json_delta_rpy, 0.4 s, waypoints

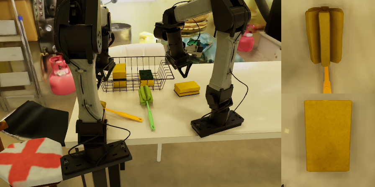R 259 -212 117, -4 -25 -97, -100 8 2, 87. L 241 147 140, 4 7 -100, 78 -63 -2, 81. Camera -505 286 557, 79 -32 -53, -37 -93 0

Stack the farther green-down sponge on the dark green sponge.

{"right": {"position": {"x": -2.4, "y": -44.1, "z": -62.7}, "rotation": {"roll": -0.1, "pitch": 0.1, "yaw": -0.6}}, "left": {"grip": 0.86}}
